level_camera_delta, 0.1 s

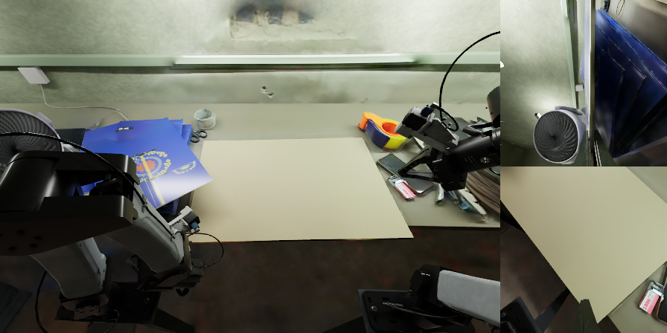R 315 360 294, -46 83 33, 63 3 78, 0. L -271 489 289, -36 7 93, 3 100 -6, 5. Camera 578, -2 75 66, 100 2 0

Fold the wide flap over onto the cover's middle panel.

R500500500 L499504500498500500539
